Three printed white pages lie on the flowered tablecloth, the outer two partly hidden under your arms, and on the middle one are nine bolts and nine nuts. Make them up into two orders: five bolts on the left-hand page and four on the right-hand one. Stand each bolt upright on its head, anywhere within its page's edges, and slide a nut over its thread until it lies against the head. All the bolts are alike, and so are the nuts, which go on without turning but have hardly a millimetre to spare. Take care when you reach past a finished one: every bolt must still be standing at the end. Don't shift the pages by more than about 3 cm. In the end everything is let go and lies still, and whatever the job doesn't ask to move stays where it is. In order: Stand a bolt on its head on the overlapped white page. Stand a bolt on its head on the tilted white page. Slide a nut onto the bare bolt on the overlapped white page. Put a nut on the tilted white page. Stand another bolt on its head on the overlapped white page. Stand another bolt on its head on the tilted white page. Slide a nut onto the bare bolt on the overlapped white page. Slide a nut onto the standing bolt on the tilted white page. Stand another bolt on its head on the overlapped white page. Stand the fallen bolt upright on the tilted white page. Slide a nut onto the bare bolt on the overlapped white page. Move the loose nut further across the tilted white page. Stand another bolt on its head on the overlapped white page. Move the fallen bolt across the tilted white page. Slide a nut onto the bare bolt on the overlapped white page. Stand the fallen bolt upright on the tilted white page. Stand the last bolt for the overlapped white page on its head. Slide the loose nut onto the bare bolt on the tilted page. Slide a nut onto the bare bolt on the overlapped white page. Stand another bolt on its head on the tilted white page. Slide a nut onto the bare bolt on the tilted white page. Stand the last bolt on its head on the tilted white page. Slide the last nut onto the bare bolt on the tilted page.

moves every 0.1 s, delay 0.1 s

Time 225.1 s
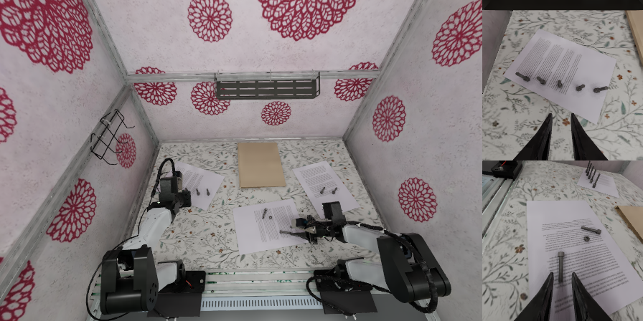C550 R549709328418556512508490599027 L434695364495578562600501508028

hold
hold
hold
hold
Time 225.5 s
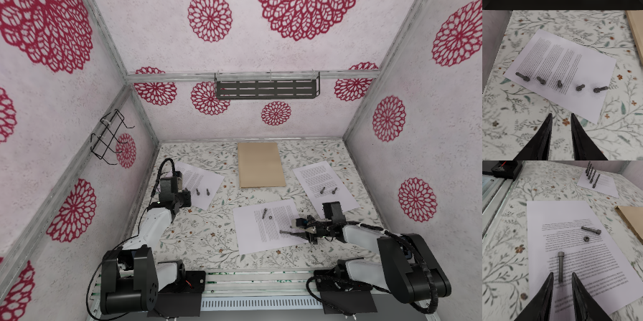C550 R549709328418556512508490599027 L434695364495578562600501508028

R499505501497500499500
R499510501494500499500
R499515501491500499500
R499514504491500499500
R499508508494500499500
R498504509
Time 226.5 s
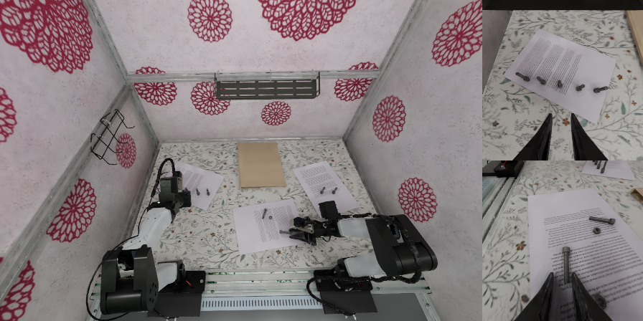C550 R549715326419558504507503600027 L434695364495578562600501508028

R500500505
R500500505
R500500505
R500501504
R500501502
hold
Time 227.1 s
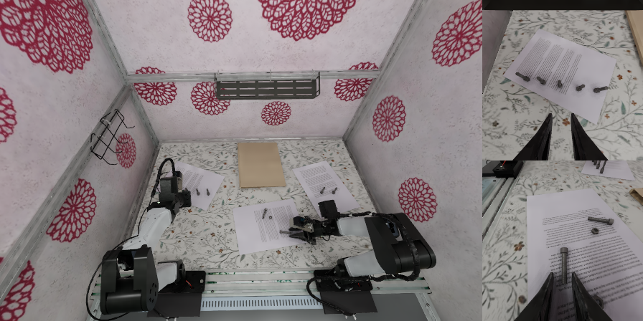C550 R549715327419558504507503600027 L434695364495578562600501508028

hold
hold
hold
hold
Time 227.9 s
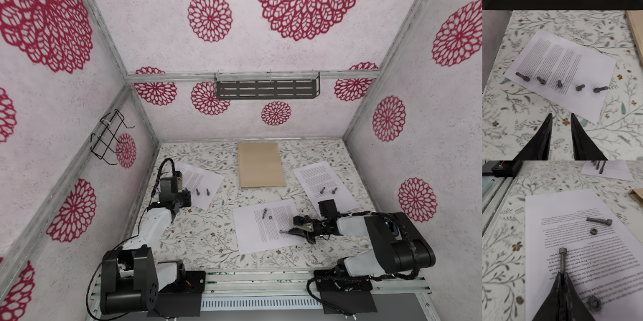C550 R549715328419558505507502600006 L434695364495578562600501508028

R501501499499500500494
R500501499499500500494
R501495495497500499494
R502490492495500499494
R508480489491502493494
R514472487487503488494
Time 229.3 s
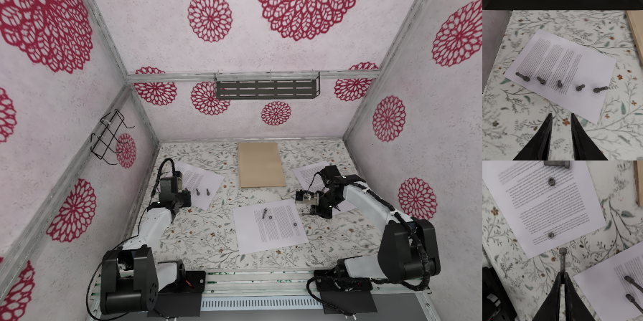C550 R574697343479598499528507596006 L434695364495578562600501508028

R575493529491503445494
R573492531492500446494
R565498528493498450494
R558502526493496454494
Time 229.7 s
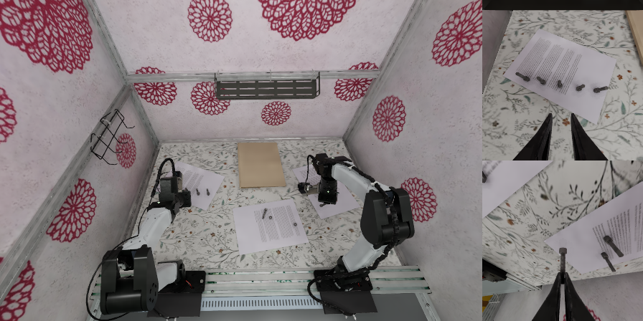C550 R594697355528595490532500595006 L434695364495578562600501508028

R539506515494497469494
R523507507496498481494
R512504502498499490494
R507505502498499493494
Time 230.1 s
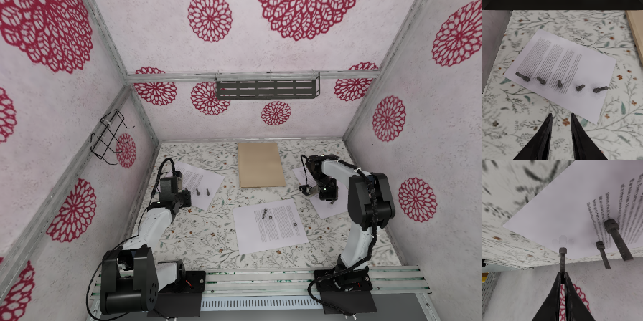C550 R604702360553583485530498595006 L434695364495578562600501508028

R505507501496499495494
R505508501496499495494
R504506502497499496494
R504504501497499496494
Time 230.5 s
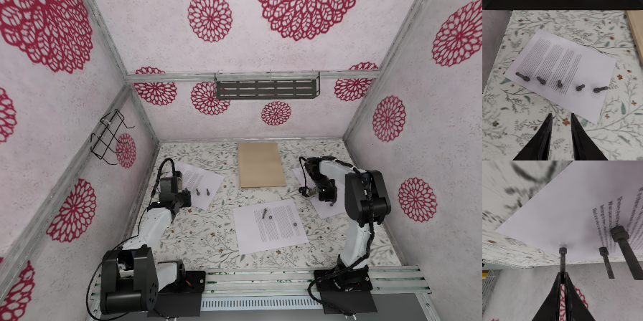C550 R604705360555581482530501595006 L434695364495578562600501508028

R504501501498499496494
R504499501499499496494
R504499500499499496494
R504499500499499497494
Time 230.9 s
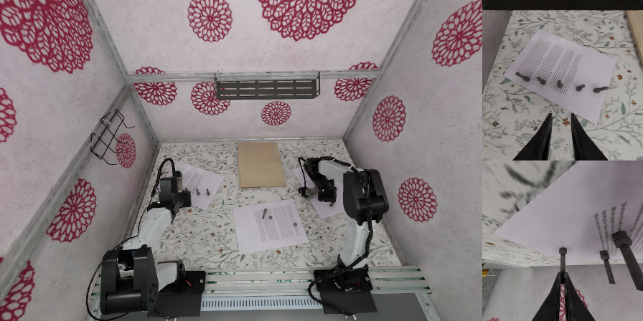C550 R604706360556581481530503596006 L434695364495578562600501508028

R504499500499499497494
R504499500499499497494
R504499500500499497494
R503499500
R502499500
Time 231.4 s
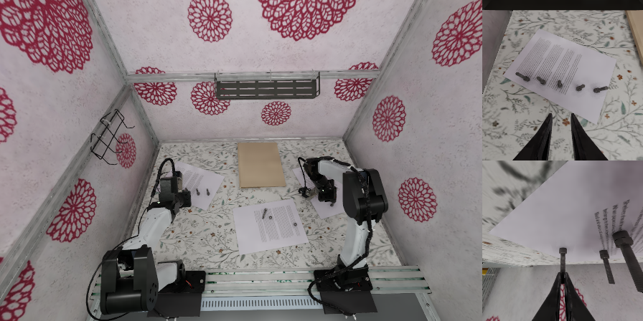C550 R605706360557580481529502596006 L434695364495578562600501508028

hold
hold
hold
hold
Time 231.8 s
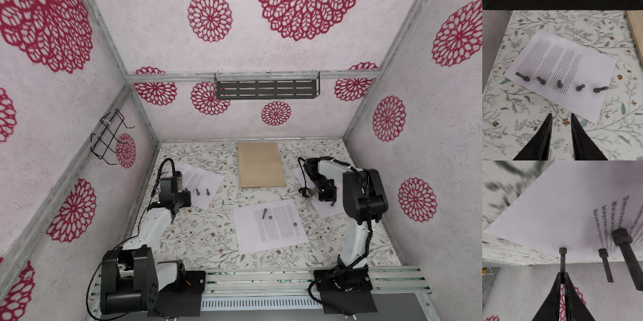C550 R606706360558579481529502596006 L434695364495578562600501508028

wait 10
R499499500500500500519
R499499500500500500519
R499499500500500500514
hold
hold
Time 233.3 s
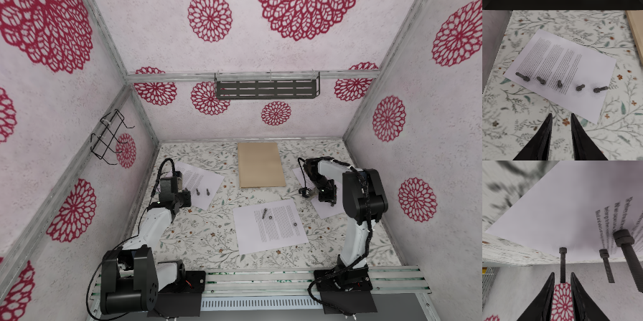C550 R605706360558579481528502596024 L434695364495578562600501508028

hold
R498493498499500500508
R496487496498500500508
R475483489500503517505
R455479485504507535500
R440478484511507548500
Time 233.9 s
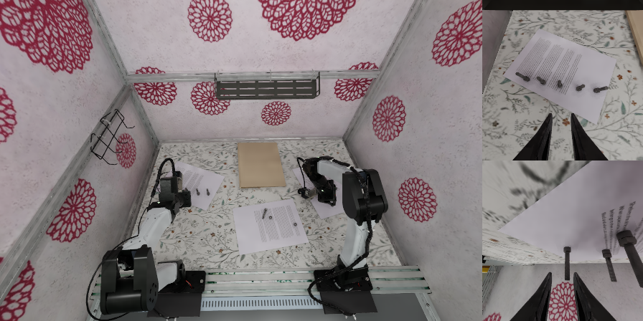C550 R602705358554582480530504595032 L434695364495578562600501508028

R432481483515505555500
R430490481515500556500
R431495485517497556500
R432495490521494555500
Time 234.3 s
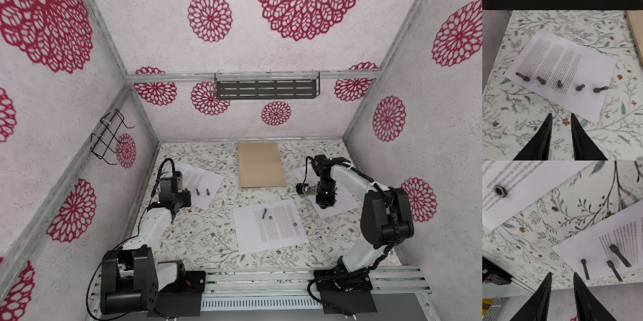C550 R586699350510599490532506595032 L434695364495578562600501508028

R432492493525492555500
R434493498529488553500
R436493502532486552500
R447502504531485547500
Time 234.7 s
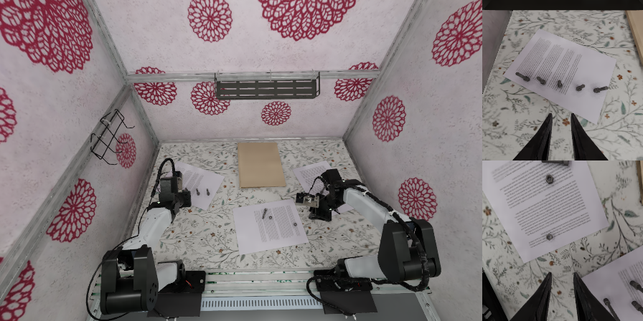C550 R570702340464593505525505597032 L434695364495578562600501508028

R458507505530486542500
R473508506522490529500
R483506506515494519500
R488496513512496512500
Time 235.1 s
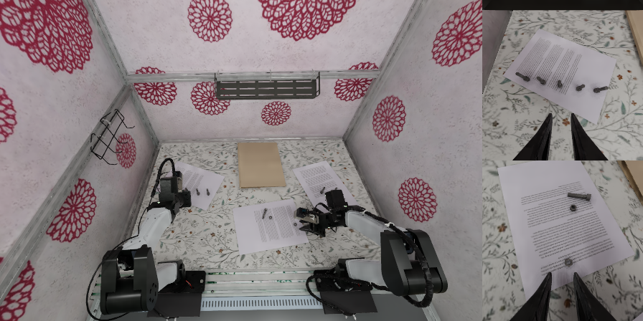C550 R561711334437577512517499598032 L434695364495578562600501508028

R491492513510497510500
R493489513509498508500
R493489510507498508500
R494490508506498507500
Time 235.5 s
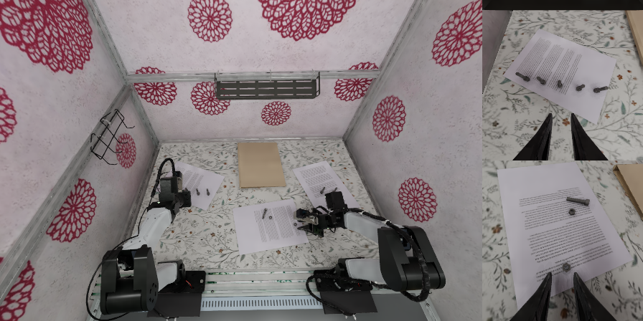C550 R560712335434574514516495599032 L434695364495578562600501508028

R494491507505498507500
R495492506504498506500
R496494504503499504500
R497496502502499503500
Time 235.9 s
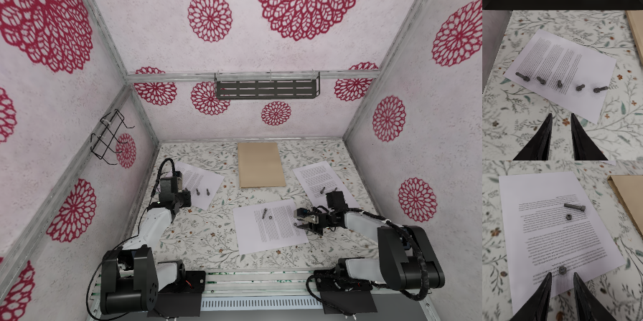C550 R559710336431570516515493599032 L434695364495578562600501508028

R498497501
hold
hold
hold
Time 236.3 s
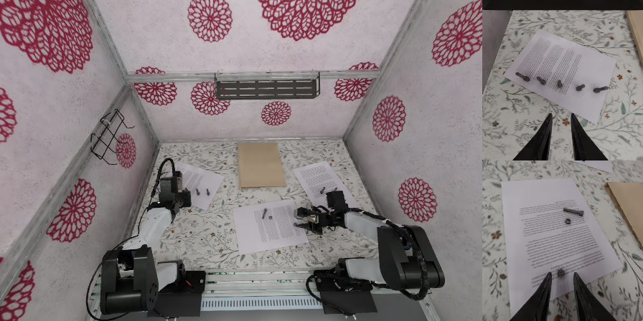C550 R558709337429568517515491599032 L434695364495578562600501508028

hold
R500505501497500499500
R498510501494500499500
R498514501492500499500
R498513504492500499500
R499508507495500499500
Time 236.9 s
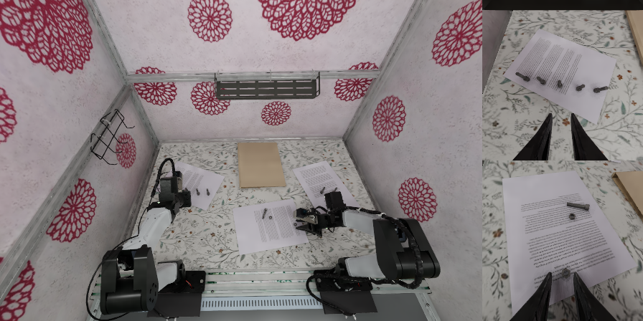C550 R558714335429569512515499599032 L434695364495578562600501508028

R499505508497500499500
R499501506
R499500505
R499499505
